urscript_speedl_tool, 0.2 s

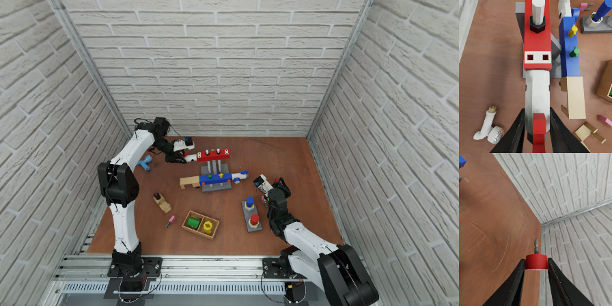R 219 745 451, 28 25 92, 51 -85 8, 32. L -224 733 578, 53 84 7, 14 -1 -99, 30. Camera 889, 0 77 64, 100 0 0

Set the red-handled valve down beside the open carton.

speedl(in_tool([0.000, 0.000, 0.000, 0.00, 0.00, 0.00]), a=5) # right
rq_move(255) # right
speedl(in_tool([-0.002, -0.003, -0.004, 0.04, -0.14, -0.01]), a=5) # left
rq_move(255) # left
